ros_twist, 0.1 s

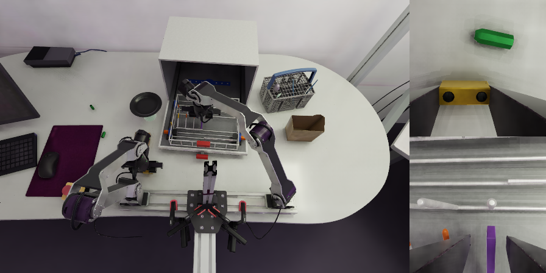R 361 31 103, 25 -2 -97, -8 -100 0, 32. L 126 265 20, 1 0 -100, 0 -100 0, 41. Camera -188 14 920, 48 0 -88, 2 -100 1

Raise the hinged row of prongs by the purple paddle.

right_twist: {linear: {x: 0.000, y: 0.000, z: 0.000}, angular: {x: -0.02, y: -0.02, z: 0.03}}
right_gripper: {position: 0.027}
left_twist: {linear: {x: 0.000, y: 0.000, z: 0.000}, angular: {x: 0.07, y: 0.00, z: -0.06}}
left_gripper: {position: 0.000}
